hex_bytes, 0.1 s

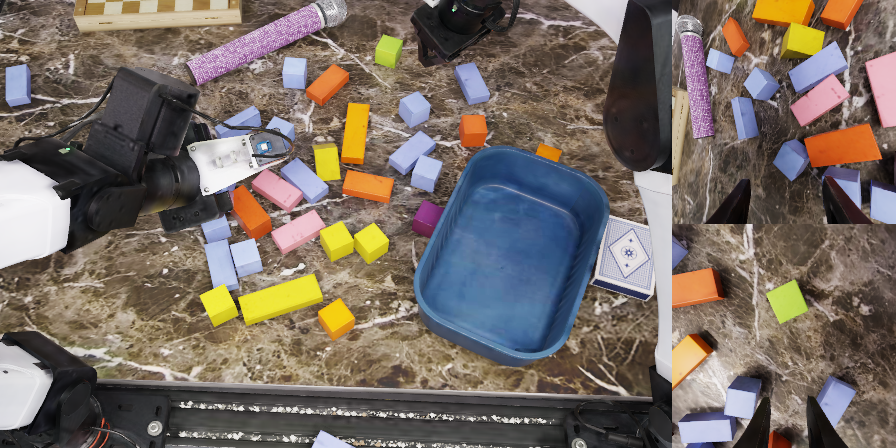R 124 628 616, -21 95 24, 75 1 66, 26. L -138 614 420, 26 76 60, 29 53 -80, 50. Camera 702, 0 87 50, 100 0 0

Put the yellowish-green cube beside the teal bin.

8E180081D88689A6E79918008008008008008007A9
